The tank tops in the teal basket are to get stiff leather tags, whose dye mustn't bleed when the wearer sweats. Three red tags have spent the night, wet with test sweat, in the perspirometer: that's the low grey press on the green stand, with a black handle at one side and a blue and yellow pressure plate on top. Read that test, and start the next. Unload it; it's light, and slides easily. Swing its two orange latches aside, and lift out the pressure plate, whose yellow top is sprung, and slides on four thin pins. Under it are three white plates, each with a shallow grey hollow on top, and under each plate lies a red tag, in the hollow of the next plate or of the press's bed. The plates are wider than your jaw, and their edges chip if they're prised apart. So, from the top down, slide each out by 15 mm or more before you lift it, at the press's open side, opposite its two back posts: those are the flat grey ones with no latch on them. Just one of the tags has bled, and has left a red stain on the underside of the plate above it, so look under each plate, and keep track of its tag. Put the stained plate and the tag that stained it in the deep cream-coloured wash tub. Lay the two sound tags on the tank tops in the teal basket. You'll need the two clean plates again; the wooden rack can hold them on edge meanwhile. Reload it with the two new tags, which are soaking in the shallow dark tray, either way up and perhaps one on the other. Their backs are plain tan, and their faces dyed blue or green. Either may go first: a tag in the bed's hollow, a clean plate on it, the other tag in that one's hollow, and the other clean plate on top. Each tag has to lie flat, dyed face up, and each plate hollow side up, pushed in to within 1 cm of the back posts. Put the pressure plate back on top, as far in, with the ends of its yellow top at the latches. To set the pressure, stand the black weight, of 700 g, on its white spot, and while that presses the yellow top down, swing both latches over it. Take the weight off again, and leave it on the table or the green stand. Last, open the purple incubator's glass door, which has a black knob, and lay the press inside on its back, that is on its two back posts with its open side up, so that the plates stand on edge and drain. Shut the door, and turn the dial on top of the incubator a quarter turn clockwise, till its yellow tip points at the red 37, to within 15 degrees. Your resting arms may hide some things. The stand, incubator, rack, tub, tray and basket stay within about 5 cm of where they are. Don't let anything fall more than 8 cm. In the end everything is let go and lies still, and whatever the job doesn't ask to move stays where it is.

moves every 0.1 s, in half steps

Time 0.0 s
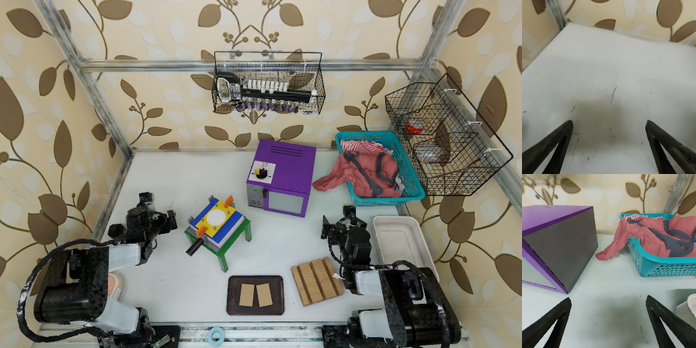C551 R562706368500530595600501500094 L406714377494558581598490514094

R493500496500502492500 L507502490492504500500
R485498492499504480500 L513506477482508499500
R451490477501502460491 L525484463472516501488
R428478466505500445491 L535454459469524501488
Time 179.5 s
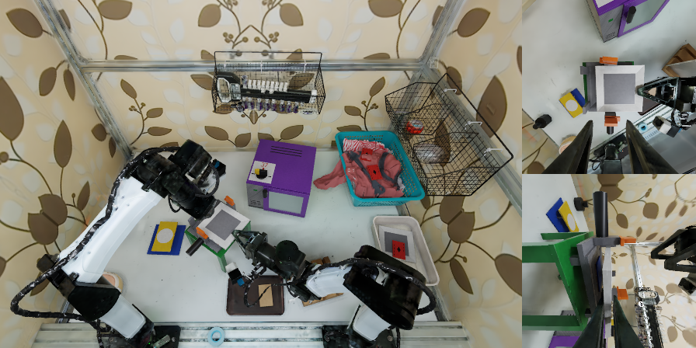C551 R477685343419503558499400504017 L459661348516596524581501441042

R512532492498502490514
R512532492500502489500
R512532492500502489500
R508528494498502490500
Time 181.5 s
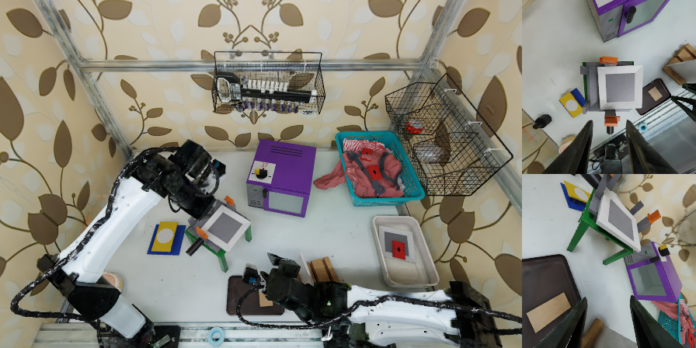C551 R500692321456554572542441570055 L459661348516596524581501441042

R566534457428574513510
R569532455430578512507
R566530446428578510508
R564530442427578509505
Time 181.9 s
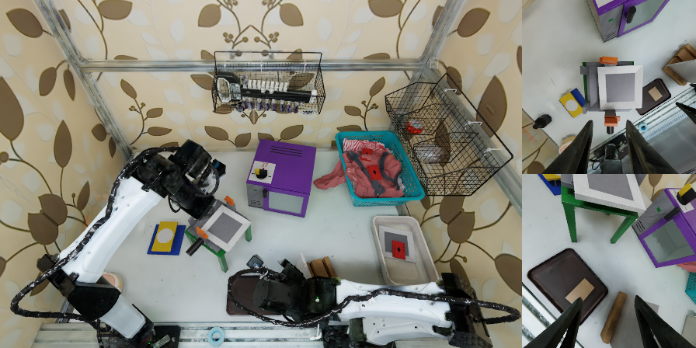C551 R505694315473573563569470566066 L459661348516596524581501441042

R562528438428580507500 L511508500503496503493
R561526434429580506500 L521514500506492503493
R557522435434578502500 L555534491509488508482
R554516435436576499500 L579552485511486515485
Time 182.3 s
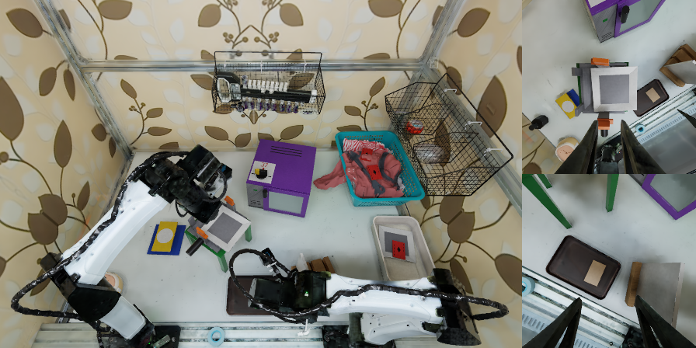C551 R508697307485589543590493544067 L465663345515596525580503441024

R547510446446564497500 L602566477511488518479
R542504457456556495500 L609578478512488519486
R537500471471538493500 L589588489509490514488
R529496483481526491500 L565590497509492508500
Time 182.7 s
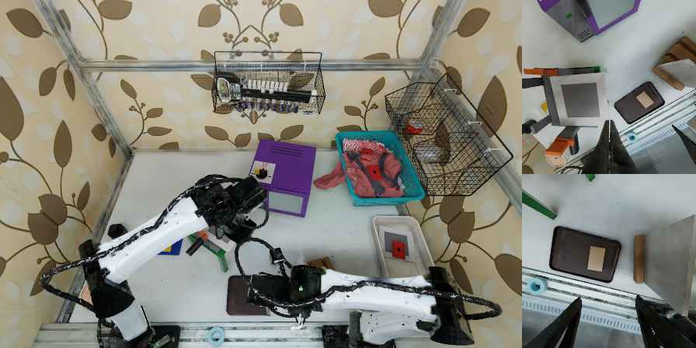C551 R510698302491595529597502523067 L483675337507596526578511438000

R525496490487516491500 L534584507509492502500
R524496495493512490500 L519578512509494502500
R525496496493508490500 L507564510507496504500
R525496496495506490500 L500548503506498505500
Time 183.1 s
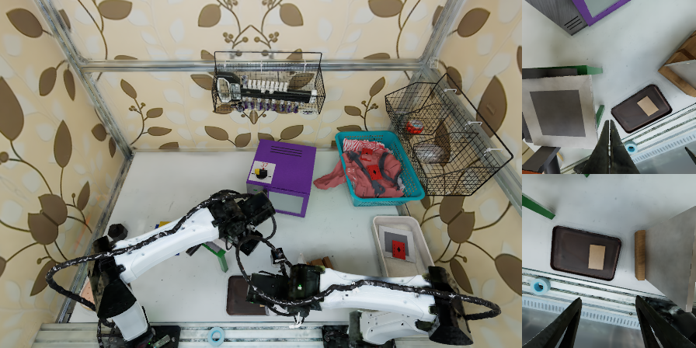C551 R510698302491596527598503520067 L485687337504597525579512439000

R525494496495506490500 L497528506504496504500
R525494496495506490500 L496516507504496504500
R521494498495504490500 L496508507506496503500
R518498498497502492500 L495510506504498504500
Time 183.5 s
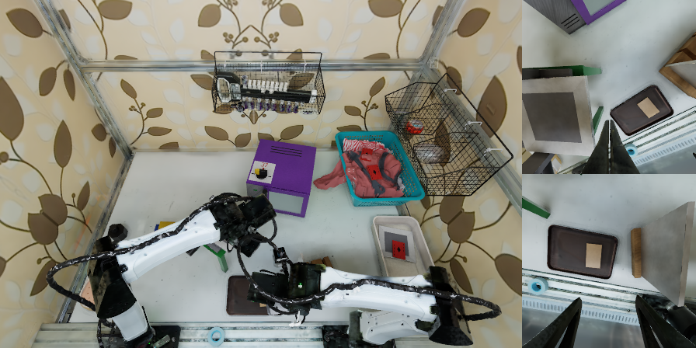C551 R512697302494597525598501518067 L486689337505597526579512440000

R513500498498502493500 L495510506504498504500
R507502498 L492510506504498504500
L493508505504498504500
L494504503
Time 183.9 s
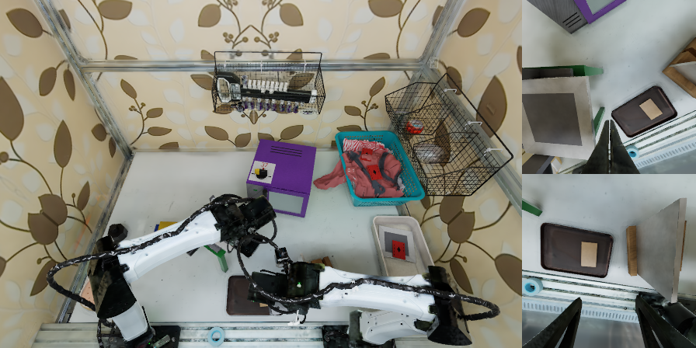C551 R513697301497597525599498517067 L485690337503596527579514440000

hold
hold
hold
L493500505
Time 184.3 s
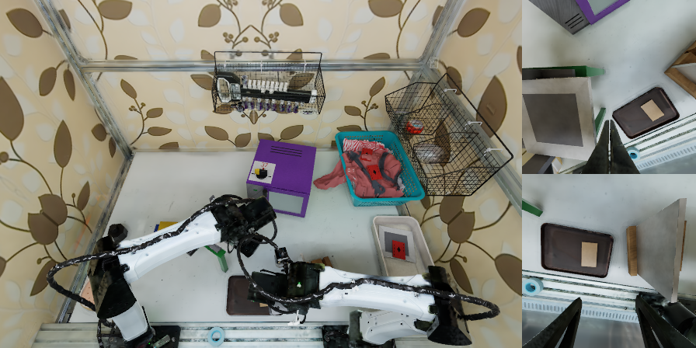C551 R513697301497597525599499517067 L485690338502596528579515441000

L488498510500502500500
L478498518
L471494522
L467492527
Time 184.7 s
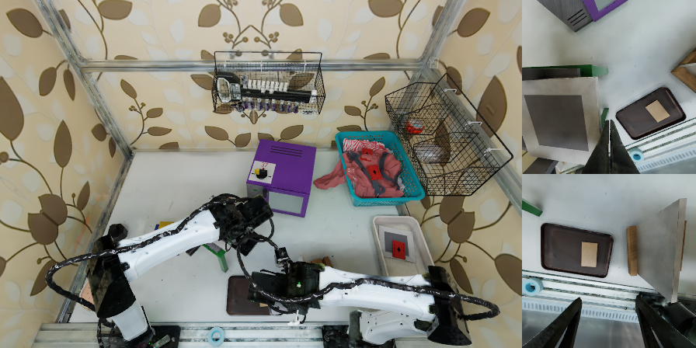C551 R513697301497597525599499517067 L482691340501596528579516441000

L467488527
L473488521
L477490517
L486492506
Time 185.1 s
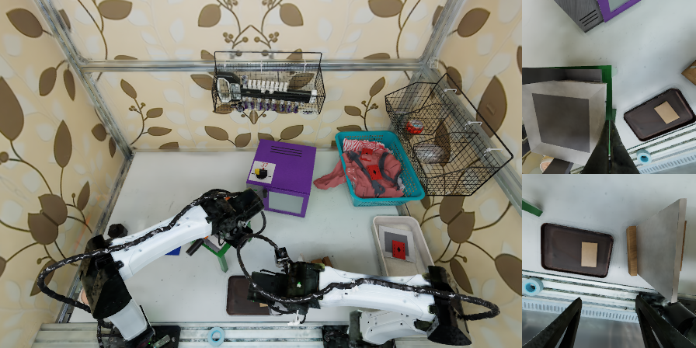C551 R513697301497597525599499517067 L477691343501596529579517442000

L493492502498502496500
L499492499
L499492499
L495480493496502499500
L492468488493502502500
L487438485491504498514
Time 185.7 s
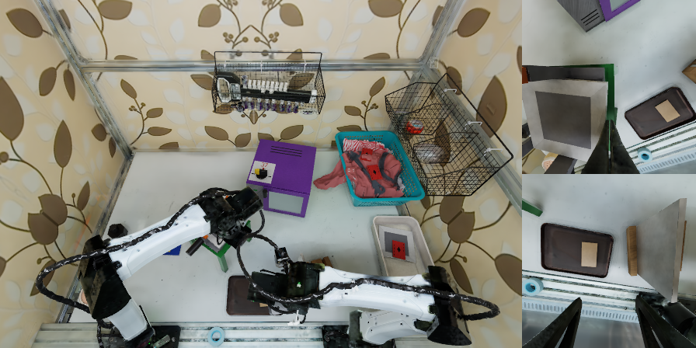C551 R513697301497597525599499517067 L477689343500596528579517441002

L481416485490508493508
L455412496488510484522
L427412506488512478515
L418424506491508478521
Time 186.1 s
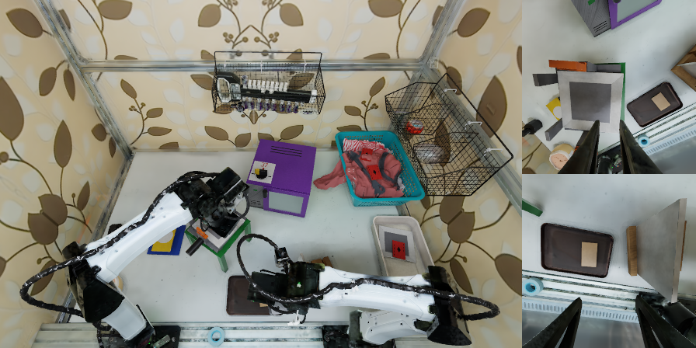C551 R513697301497597525599499517067 L468676345508596525580509441027

L432430506492508479512
L462450503495508485510
L478466504497506489500
L493482499497506492500
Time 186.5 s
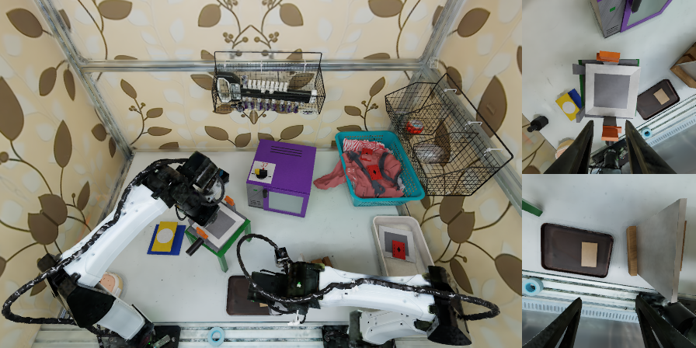C551 R513697301497597525599499517067 L460670348513596524581504442040

L498484496498506493500
L505484494498506493500
L505484494501504493500
L506484497501504493500
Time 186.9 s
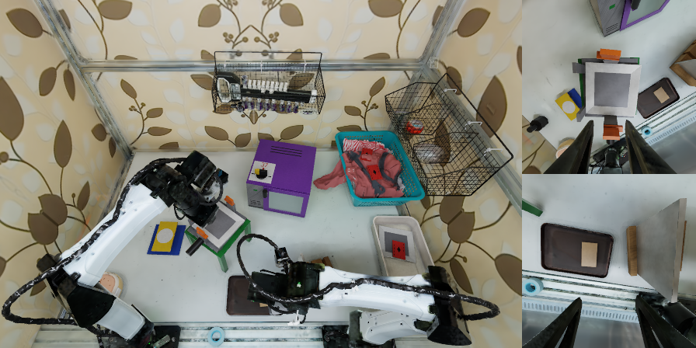C551 R513697301497597525599499517067 L459670348514596523581503441040

L506484497501502493500
L504486498
L503490500
L501496499
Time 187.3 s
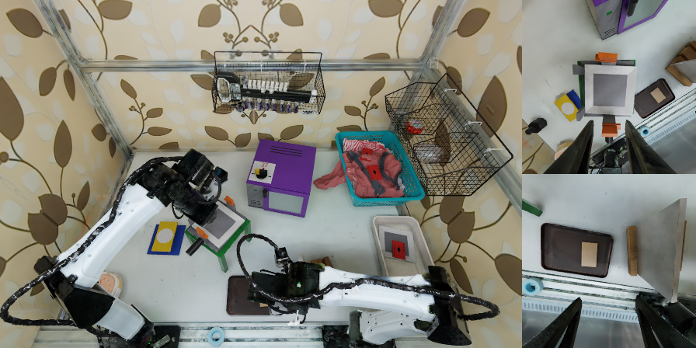C551 R513697301497597525599499517067 L460668347517596524580501440040

hold
hold
hold
R485510508500500506500
R468522514502502510500
